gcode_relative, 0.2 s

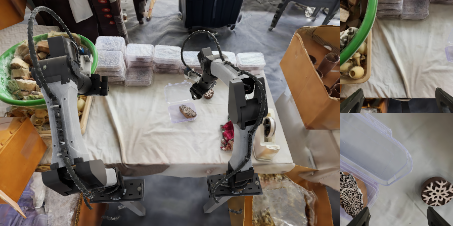R 415 -135 84, 16 15 -98, 69 -73 0, 73. L 276 273 321, 48 -1 -88, -3 -100 0, 93. Camera -176 24 878, 52 -2 -85, -5 -100 -1

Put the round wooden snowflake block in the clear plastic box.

T1 G91 G1 X17.2 Y-17.8 Z-0.6 A-0.2 B0.4 C1.1 S82.4
